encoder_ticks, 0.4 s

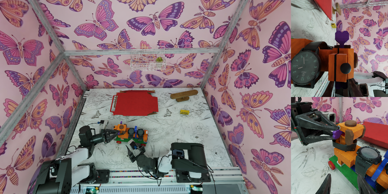R joints 83 104 28 61 43 8, 158 77 115, 75 63 -19, 64 -76 2, 43. L joints 5 67 8 35 73 -63, 221 161 147, 36 -93 -12, -2 -13 99, 21. Camera -107 -27 906, 63 0 -77, -1 -100 -1
2995,3228,2370,2743,2536,2143,43,2101,2813,2138,2451,2876,1330,21

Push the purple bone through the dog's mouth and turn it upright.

2995,3228,2370,2743,2536,2143,44,2100,2806,2139,2437,2880,1336,36
